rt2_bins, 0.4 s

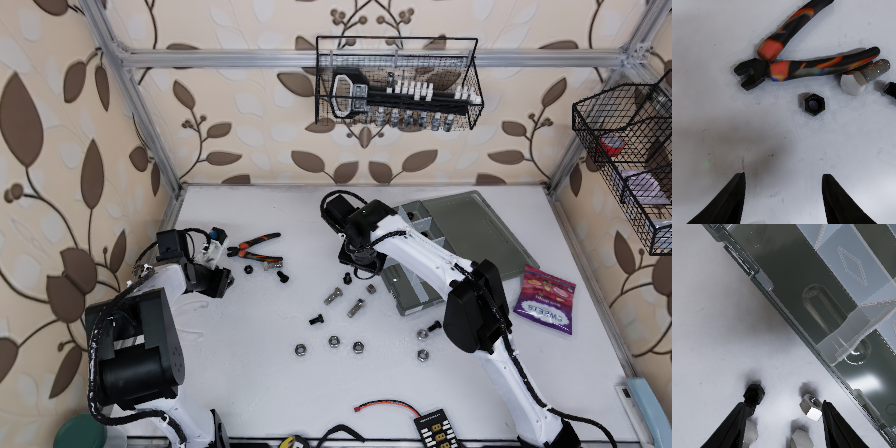R 414 11 72, 29 -8 -95, -35 -94 -3, 53. L 384 361 55, 52 -19 -84, -35 -94 0, 54. Camera -121 64 881, 63 2 -78, 1 -100 -1

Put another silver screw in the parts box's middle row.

0 94 142 122 120 121 94 111 128 128 128 128 128 128 108
